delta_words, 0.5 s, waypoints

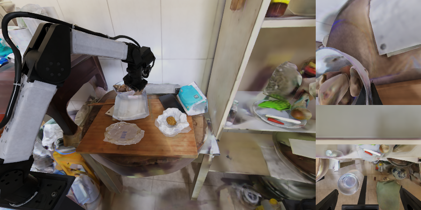R 482 109 311, 6 88 46, 99 0 -12, 92. L -139 373 590, -19 88 44, 80 40 -45, 5. Camera 418, -4 63 77, 100 6 0

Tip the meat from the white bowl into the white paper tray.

R right 0 L right 1 up 65 away 8 tipaway 3 tipright 2 close 5
